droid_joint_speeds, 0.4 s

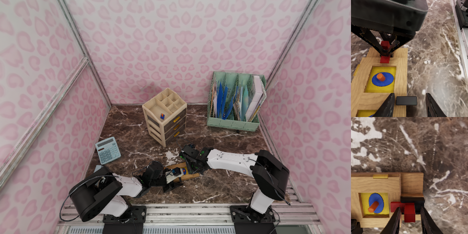R joints 56 100 62 -42 10 42, 213 -42 48, 24 5 -97, 22 -98 0, 32. L joints -45 81 10 35 28 18, 149 43 41, 16 -84 -52, -98 -21 3, 45. Camera -117 55 887, 64 1 -77, 0 -100 -1

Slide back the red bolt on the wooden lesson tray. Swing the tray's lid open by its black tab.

[-0.01, 0.00, 0.01, -0.01, 0.00, -0.01, 0.67, 0.00, 0.13, -0.02, 0.15, 0.00, 0.00, 0.54]
